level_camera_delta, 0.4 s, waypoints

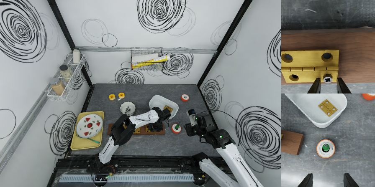R 322 705 322, -13 80 59, 97 0 23, 45. L 120 850 348, 0 100 -1, 100 0 0, 24. Camera 900, 2 77 64, 100 -2 0

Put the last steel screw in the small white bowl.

R500500500500500500501 L497508500500500501494
